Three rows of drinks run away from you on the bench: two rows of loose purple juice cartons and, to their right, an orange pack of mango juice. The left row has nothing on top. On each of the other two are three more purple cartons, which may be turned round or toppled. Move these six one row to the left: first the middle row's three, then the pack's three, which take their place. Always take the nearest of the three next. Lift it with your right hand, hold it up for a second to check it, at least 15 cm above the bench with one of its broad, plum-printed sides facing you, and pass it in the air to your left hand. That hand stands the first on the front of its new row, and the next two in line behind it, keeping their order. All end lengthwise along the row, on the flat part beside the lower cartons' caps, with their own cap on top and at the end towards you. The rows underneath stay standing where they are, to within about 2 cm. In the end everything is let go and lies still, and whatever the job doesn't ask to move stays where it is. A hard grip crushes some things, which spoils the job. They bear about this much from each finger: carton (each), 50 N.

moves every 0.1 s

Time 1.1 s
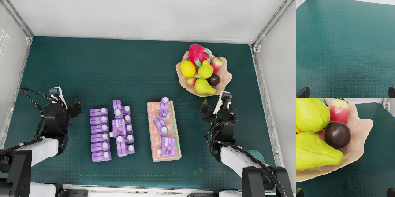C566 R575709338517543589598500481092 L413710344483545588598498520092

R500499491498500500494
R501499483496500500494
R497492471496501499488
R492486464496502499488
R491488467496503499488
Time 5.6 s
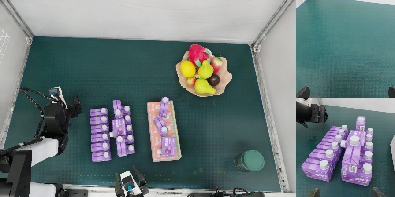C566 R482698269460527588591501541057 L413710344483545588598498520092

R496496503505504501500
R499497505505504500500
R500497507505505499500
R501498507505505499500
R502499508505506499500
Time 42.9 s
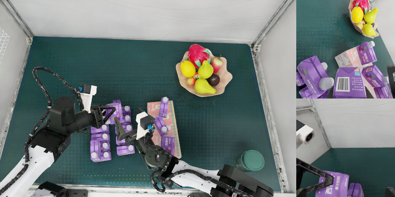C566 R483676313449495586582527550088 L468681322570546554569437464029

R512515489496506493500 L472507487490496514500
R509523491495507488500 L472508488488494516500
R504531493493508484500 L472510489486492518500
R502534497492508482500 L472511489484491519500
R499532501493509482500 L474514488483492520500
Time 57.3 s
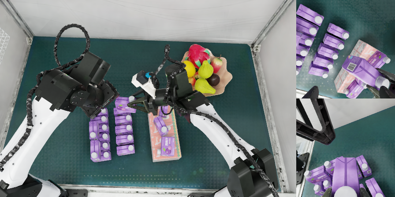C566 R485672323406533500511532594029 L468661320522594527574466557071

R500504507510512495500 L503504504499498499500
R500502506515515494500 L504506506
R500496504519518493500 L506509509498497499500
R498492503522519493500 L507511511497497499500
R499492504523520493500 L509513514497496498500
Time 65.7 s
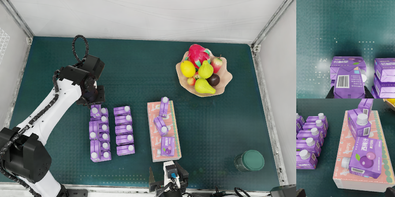C566 R516698272477543587597506523089 L448699335498599513599501513029

R509502511509504493500 L493500495
R509503512509505493500 L493499495502500502500
R510502512509505493500 L494497495
R511501511509504492500 L494494497503500501500
R511499509509503493500 L494492498503500501500
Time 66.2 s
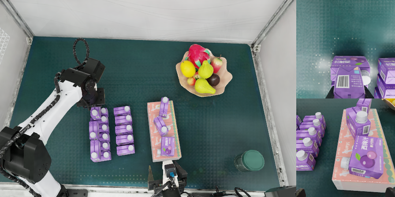C566 R515700273479543588598506520089 L448702334497599512599501513029

R511498509509502493500 L494491498503500501500
R511498508509502492500 L494491498503500501500
R511498508509502492500 L494491498503500501500
R511499507508502492500 L495492499
R509499506506501494500 L496495499
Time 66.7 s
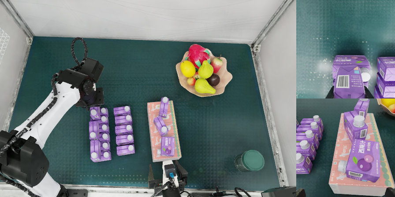C566 R516699275482540590598502519089 L447699334497599515599501512029

R507499504504501496500 L497500499
R505500502502500497500 L497502499
L498501500
hold
hold
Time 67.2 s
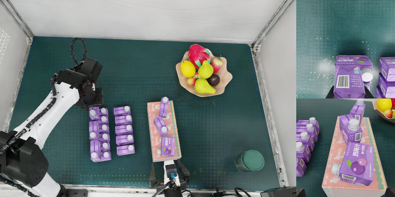C566 R518699275484537591598498519089 L446699333496599515599502512029

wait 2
R499504503499503501500 L501504501500500500504
R498507506499505501500 L501508501
R498513516499511502500 L500514501
R496516523499515504500 L500518500
R496516525499516505500 L500518499499500500500
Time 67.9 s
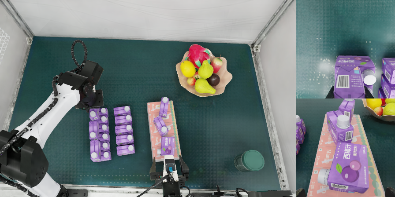C566 R520703280495538593599494509089 L446702333496599514599502512029

R494512522499514506500 L500515499
R491506516500510507500 L500510501
R490503512500507507500 L500507501
R490501506500504506500 L501504502
R490498503500502506500 L501504501
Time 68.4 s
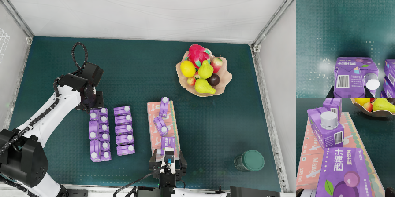C566 R522708287508537592600494494089 L446705332496599514599502512029

R490498501500501505494 L501504501499500499521
R491498501500501505494 L501504500499500500521
R492498501500501504488 L501503500499500500513
R492497500500501504488 L501503500
R493498500500500504488 L501503500
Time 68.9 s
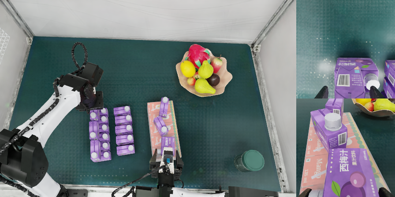C566 R520707287507537592600496494071 L446705333496599514599502512049

R496499500499500502488 L501503500
R499500500499500501488 L501503500
R500500500499500500488 L501503500
R500500500499500500488 L501503500
R500500500499500500488 L501503500
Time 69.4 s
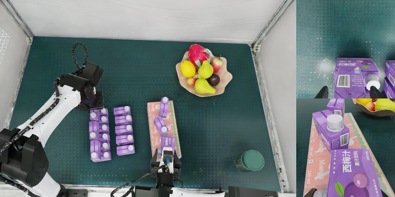C566 R519707287507537593600498493062 L446706333496599514599502512049

R500500500499500500494
R500500500499500500494
R503493497499500498494 L500492496499500500500
R506487495499500495504 L499484493497500500500
R502472491496499499500 L504469491496495495500
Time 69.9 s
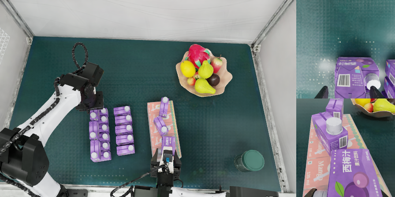C566 R520705287509538592600496492062 L446704332496599513599502512049

R497460489494498505500 L511456489495490490500
R490459490488493507500 L516455486494485485523
R488465493483489506500 L518460482492481482523
R490476497479486505500 L518464479490479481512
R490482500477485505500 L518464479490478480500
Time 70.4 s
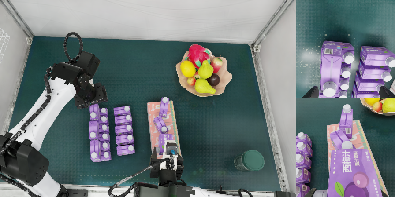C566 R516690285497550587600509498062 L452692331510599509596488526071

R486484500477485508500 L518462481491478479500
R480483499477484511500 L519461481492478479500
R476481498477483514500 L519459482492478479500
R475479497476483516500 L520455482493478478500
R474476496477483518500 L520453483494478478500
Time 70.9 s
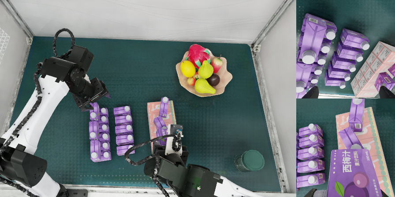C566 R515683289480572566597524503062 L458681327532595504580471553071

R473475496477482519500 L519454482494478478500
R472476496477482520500 L518455483495480480500
R471476497477482520500 L517458484495482481500
R468478498477481521500 L513464487497486485500
R466480499477481521500 L509470489498490488500
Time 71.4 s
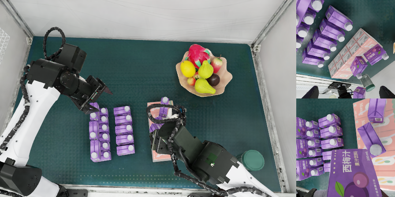C566 R510675293459581542589545501062 L463670323547588506561462569071

R465480500477481522500 L506476491499493491500
R464479501478481523500 L504481492500496493500
R464479503479481524500 L502483493501497495500
R465479504479482524500 L501484493501498496500
R465480505480482524500 L501485493501498496500
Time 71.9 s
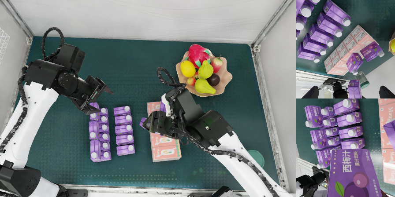C566 R503672300440579514579561494062 L464669322550586506557462572071

R465480506480483525500 L501485493501498496500
R465482506480483525500 L500486494502499497500
R466483506480483525500 L500491496
R467483506479484525500 L500496499
R469482506479485526500
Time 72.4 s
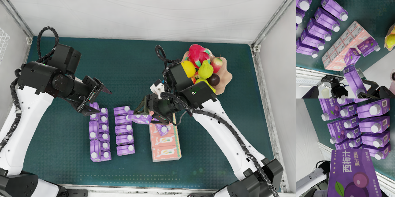C566 R495672308425565488566573483062 L464665320553585508555459572071

R470481506478485526500 L500502501
R472481505478486525500 L500503501
R478480500483488521500 L500503501
R483481497486490519500 L500503501
R486480496487492518500 L500503501
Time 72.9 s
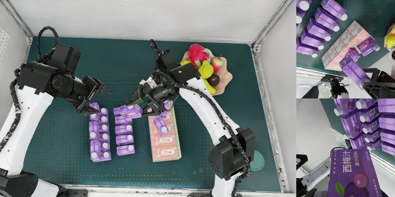C566 R488672314419549469557578474062 L464664320553585508555459572071

R486481500488493517500 L500503501
R487484501489494516500 L500503501
R490486498491496514500 L500503501
R491485497492497513500 L500503501
R491484498494497512500 L500503501
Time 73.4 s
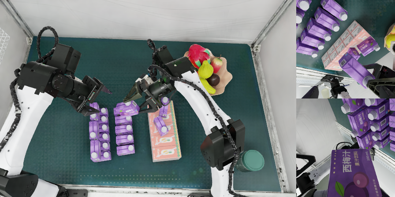C566 R485672316417542464553580471062 L464664320553585508555459572071

R489486501494497512500 L500502501
R489488503494497512500 L500502501
R490489501494498512500 L500502501
R492488498494498511500 L500502501
R494486496495498511500 L500502501
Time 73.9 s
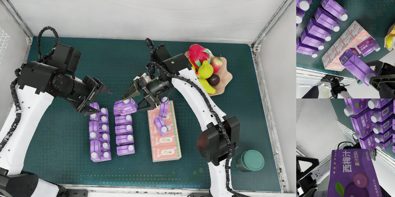C566 R484672318417540462552580471062 L464665321553585508555459573071

R494486496495498511500
R494486497496498511500
R494486497496499511500
R494487497496499510500
R495489497496499508500
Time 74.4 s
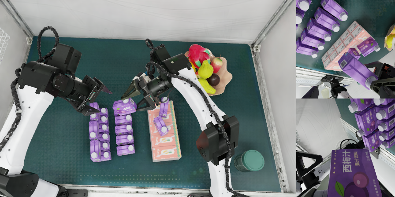C566 R483671318415536461549582470062 L464665321553585508555459573071

R496491497497499506500
R497494498498500504500
R498496499499500503500
R499498499
hold
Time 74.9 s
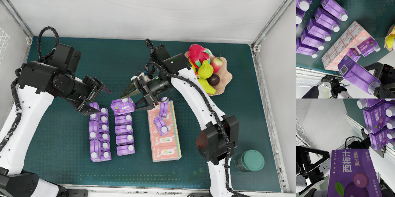C566 R482669318414530460544584469062 L464665321553585508555459573071

hold
R501502499
R501501499
hold
hold
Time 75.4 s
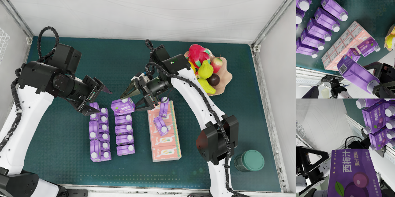C566 R482669318414530460544584468062 L464665321553585508555459573071

hold
R499500502503502498506 L501501501499499500500
R498500505505503497500 L502502502
R498500507511507495500 L503503504498499499500
R500496509517510493500 L505503505497498499500
R502494508522513491500 L507504506497498499500
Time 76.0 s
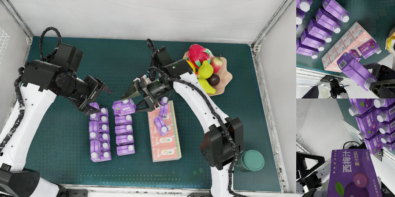C566 R483673318413534464546582466062 L464667321552585506555461574071

R500492510525515490500 L508502507497498498500
R498495511526515489500 L510501509497497498500
R497498513525516489500 L512500510496497497500
R498500515526517489500 L515501512496497497500
R500500516526518488500 L518502511496497496500
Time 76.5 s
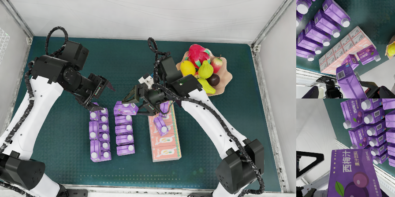C566 R484673316416553488555581478062 L466672326551586502551467580071

R500496517527518489500 L520503509497498496500
R500492518527517490500 L521503508498498496500
R500491517526516491500 L521502506499499496500
R500491516524515493500 L521502503500500496500
R499490517519512495500 L516500501500500496500
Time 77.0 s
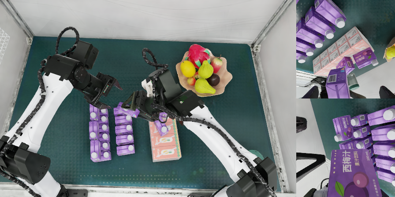C566 R485675314425565509564576486063 L472676329552585501549469581071

R499489516516509497500 L515501498500500497500
R498487516515507499500 L513503496
R498487514514506500500 L512502495
R497485512512505501500 L512501495
R497484513511504502500 L511499496
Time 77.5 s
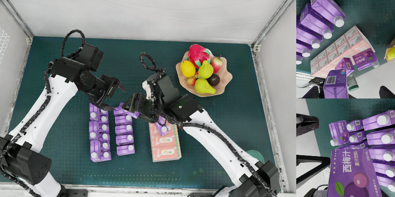C566 R485677315428568514566574487063 L475679328552585501548470582071

R497483514511504502500 L510498495500501498495
R497484514511504502500 L510497495500501498495
R497484514511504502500 L509497495500501498491
R497485512510503502500 L508498494500501499491
R497488509507502502500 L507497494500501499491
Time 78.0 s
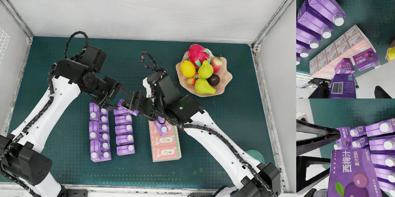C566 R485674317428566521565575490063 L476680328553585500549470582059

R498492506504502501500 L506496495500501499491
R498496503 L505495495500501499491
R499497501 L504495495500501499491
R499497501 L503495496500501499491
R499497500 L502495497500500499491
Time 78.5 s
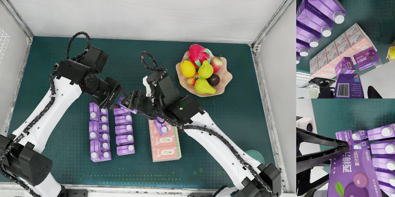C566 R484673318428565523565575491063 L477680327553585500549470582042

R499497500 L501495497500500499491
R499497500 L501495498501500499491
R500497500 L501496498501501499491
L500496498501500499491
L500496498501500499491
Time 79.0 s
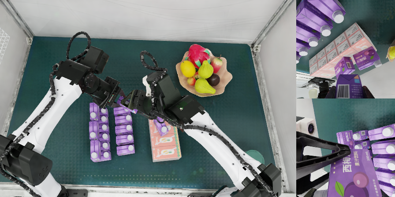C566 R484673318428565524565575491063 L478680327553585500549470582030

L500496498500500499491
L500497498500501499495
L501498499500501499495
L501498499500501499495
L501498500500501499506
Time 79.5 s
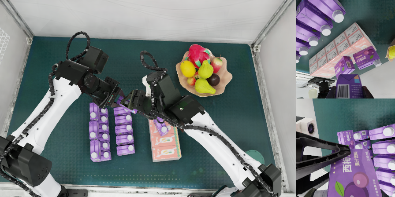C566 R484672318428565523565575492063 L478680327553585500549469582029

hold
L501498500
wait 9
R500502500
R500502500
R500502500
R500502500
R500502500
R500502500
R500502500
R500502500
R500502500
R500502500
R500502500
R500502500
R500502500500499500527
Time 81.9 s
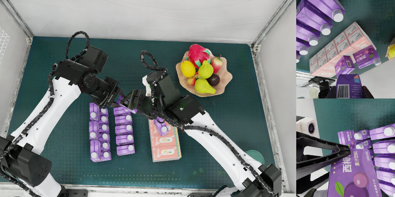C566 R484672318427565523565576492068 L478679327554584500549469581029

R500502500500499500527
R500502500500500500515 L499502501
R500503501 L496505502500498504500
R500503501 L495506502501498504500
R501503500 L495506502501498504500
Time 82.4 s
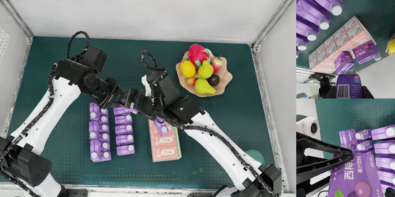C566 R484672318427564523564576493089 L479678326556583498549468581029

R507500498499500498500 L495507501501499505500
R514497495 L495508499502501506500
R525490492503500497500 L495509495503504508500
R536482488508499496500 L495510492504507509500
R538485486516500495500 L494512488505510511500
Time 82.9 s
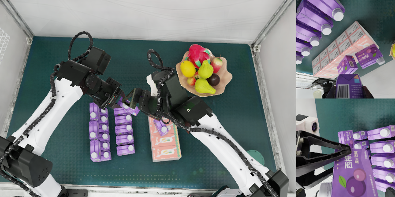C566 R489668316427563526565576497089 L479680325550586500555468578029

R535496488521501493500 L493514484506512513500
R530511489524501490495 L492514482507513514500
R525517494526502489495 L492511482508514515500
R521515495528501489491 L491509484509514515500
R519510494529501490491 L491510484508514515500
